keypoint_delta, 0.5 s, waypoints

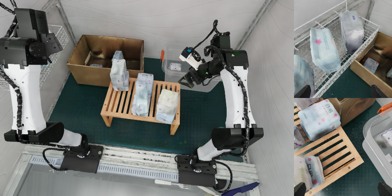R 194 541 465, -49 78 39, 62 0 78, 91. L -392 408 484, -51 52 68, 81 2 58, 79. Camera 879, 2 85 53, 100 -3 0

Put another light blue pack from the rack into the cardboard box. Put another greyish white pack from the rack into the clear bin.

R453501432504497429440500474 L423485453471514482498519464
